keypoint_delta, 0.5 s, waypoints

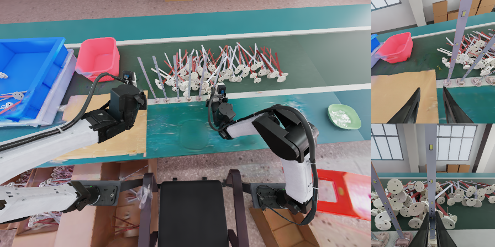R 144 521 405, -6 -2 100, 100 0 6, 10. L -216 437 323, -11 45 89, 99 16 5, 38. Camera 610, -1 93 37, 100 1 0

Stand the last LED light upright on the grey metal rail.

R498502501506500499487500499 L500500500504500500496499500
